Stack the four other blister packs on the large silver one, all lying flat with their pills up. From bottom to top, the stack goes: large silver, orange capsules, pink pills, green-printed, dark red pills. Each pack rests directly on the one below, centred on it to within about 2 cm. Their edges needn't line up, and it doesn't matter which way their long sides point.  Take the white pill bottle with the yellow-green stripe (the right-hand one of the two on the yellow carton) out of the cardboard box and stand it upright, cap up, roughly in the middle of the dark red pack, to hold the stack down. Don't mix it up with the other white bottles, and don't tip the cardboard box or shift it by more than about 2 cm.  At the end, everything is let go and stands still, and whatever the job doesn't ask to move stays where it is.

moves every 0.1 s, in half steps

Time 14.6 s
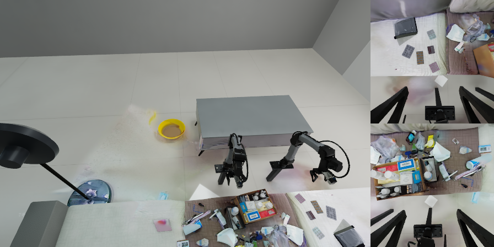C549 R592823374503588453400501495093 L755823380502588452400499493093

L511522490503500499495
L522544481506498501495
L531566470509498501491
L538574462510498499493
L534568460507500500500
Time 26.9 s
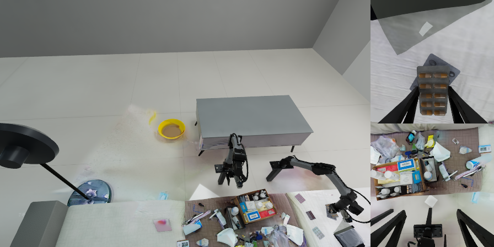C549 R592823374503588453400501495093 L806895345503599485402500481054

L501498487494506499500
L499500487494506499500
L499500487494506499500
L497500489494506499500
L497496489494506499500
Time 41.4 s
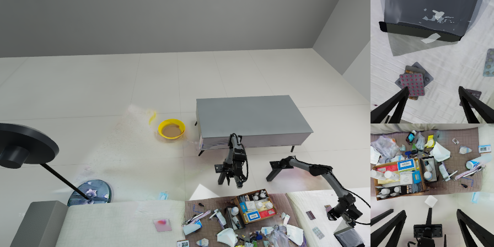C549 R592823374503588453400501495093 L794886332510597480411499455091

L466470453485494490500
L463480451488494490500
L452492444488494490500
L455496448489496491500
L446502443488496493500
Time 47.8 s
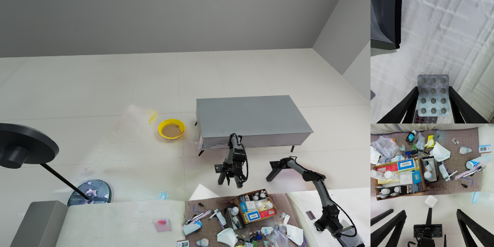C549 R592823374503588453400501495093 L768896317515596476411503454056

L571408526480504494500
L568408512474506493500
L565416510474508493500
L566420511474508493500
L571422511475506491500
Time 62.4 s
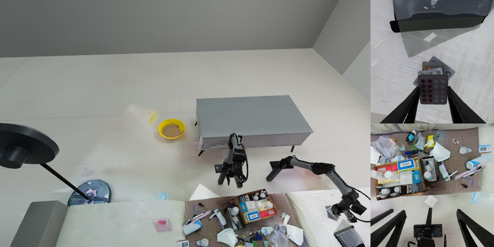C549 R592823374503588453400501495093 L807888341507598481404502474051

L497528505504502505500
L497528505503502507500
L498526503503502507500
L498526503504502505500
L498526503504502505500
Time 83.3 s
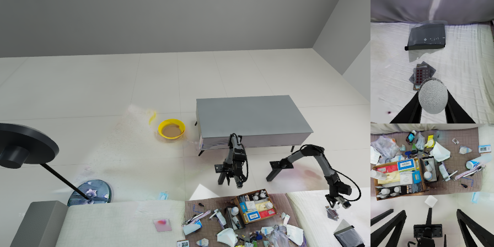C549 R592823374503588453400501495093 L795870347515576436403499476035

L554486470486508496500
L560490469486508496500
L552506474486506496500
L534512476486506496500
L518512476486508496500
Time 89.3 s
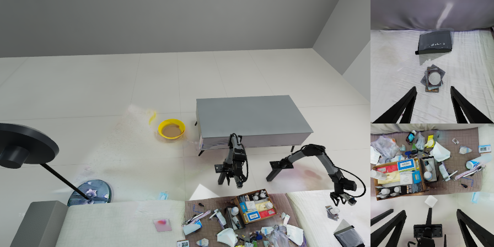C549 R592823374503588453400501495093 L805866351514571431402499478063

L492464514
L493466507
L497464505
L498462503
L498462503
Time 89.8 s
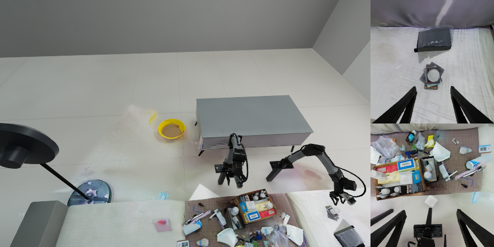C549 R592823374503588453400501495093 L804866352513573433402498479063

L499460502495500497500
L499460502495500497500
L499460502495500497500
L499460502496500495500
L499460502496500495500
L499464502496500495500
L499472502
L499478502
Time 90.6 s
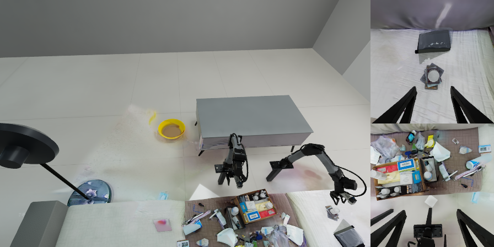C549 R592823374503588453400501495093 L804864352513572432402498479063

L499480502
L499478502
L499478502
L499478502
L499478502
L499478502
L500480500
L500484500
L500494500
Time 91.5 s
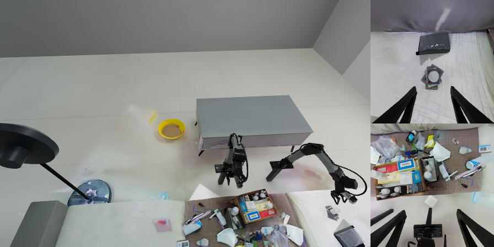C549 R592823374503588453400501495093 L804861352514571431402499479063

hold
hold
hold
hold
hold
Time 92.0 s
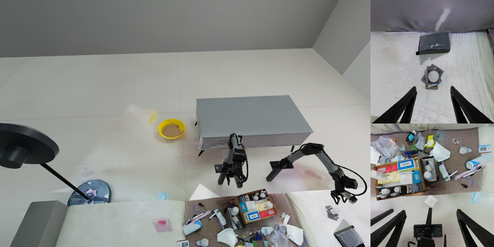C549 R592823374503588453400501495093 L804861352514571431402499479063

hold
hold
hold
hold
hold
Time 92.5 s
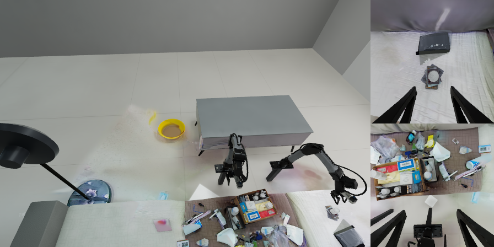C549 R592823374503588453400501495093 L804861352514571431402499479063

hold
hold
hold
hold
hold
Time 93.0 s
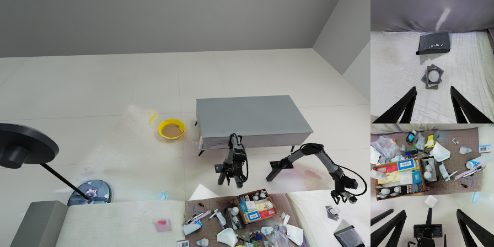C549 R592823374503588453400501495093 L804861352514571431402499479063

done
